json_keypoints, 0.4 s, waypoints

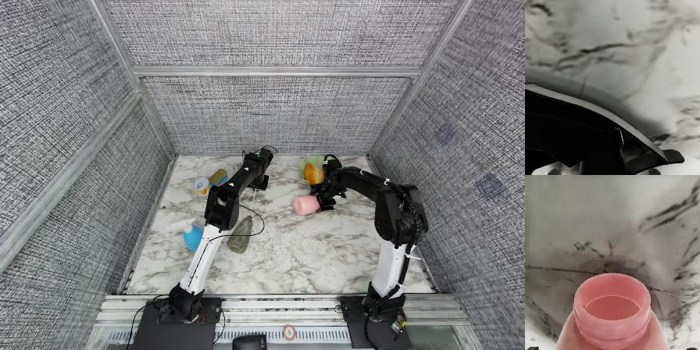R 404 -183 35, 9 31 -95, -95 -25 -17, 80. L 504 91 18, 20 6 -98, -16 -98 -9, 47. Camera -55 65 796, 64 0 -77, -1 -100 0
{"right": {"points": [393.7, -220.0, 148.3, 452.3, -170.3, 43.3, 356.6, -195.7, 26.0]}, "left": {"points": [480.9, 83.9, 135.2, 499.2, 58.4, 14.7, 509.6, 124.0, 20.8]}}

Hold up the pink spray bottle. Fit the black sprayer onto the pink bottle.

{"right": {"points": [393.7, -220.0, 148.3, 450.0, -170.9, 42.9, 358.9, -195.0, 26.4]}, "left": {"points": [480.6, 83.6, 136.5, 499.8, 59.8, 16.4, 509.7, 121.0, 22.0]}}
